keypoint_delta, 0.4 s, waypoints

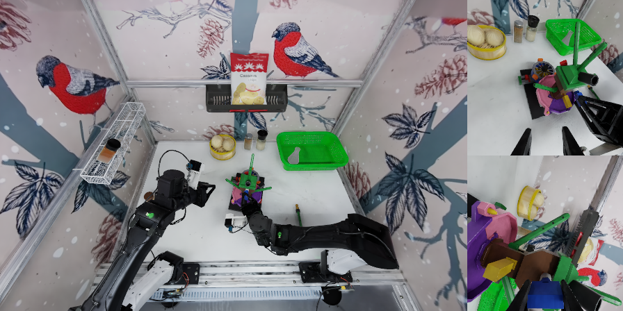R 55 705 370, -29 17 94, -34 -94 6, 30. L -88 610 364, 57 51 64, 82 -30 -49, 29. Camera 901, 0 76 65, 100 -1 0

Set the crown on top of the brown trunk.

R504510500475449503504503498 L501499500495504503501501497
